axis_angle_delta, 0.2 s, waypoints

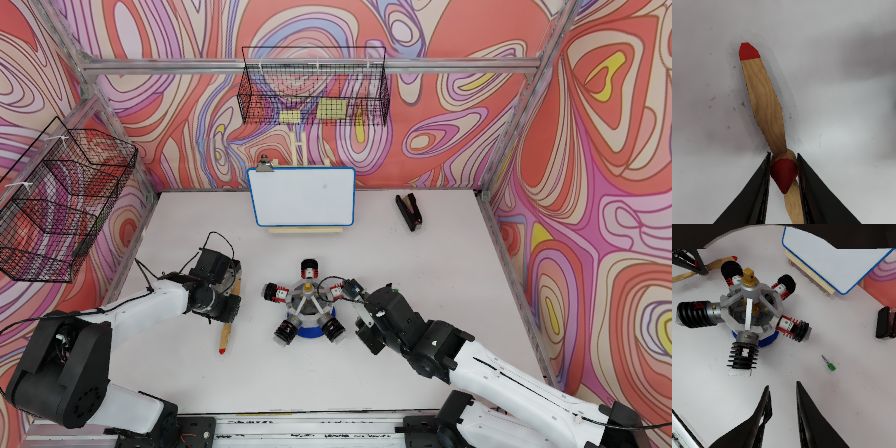R 213 -124 155, 60 37 -71, 67 -72 19, 24. L 277 217 42, 27 -9 -96, -27 -96 1, 25. Camera -124 -58 881, 64 0 -77, -1 -100 0

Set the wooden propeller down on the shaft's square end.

right position: 1.9 -3.7 -3.9; rotation: -0.39 0.50 0.77 21.1; gripper: 2.4
left position: 0.1 -4.1 7.1; rotation: -0.09 -0.76 0.65 0.8; gripper: 0.0
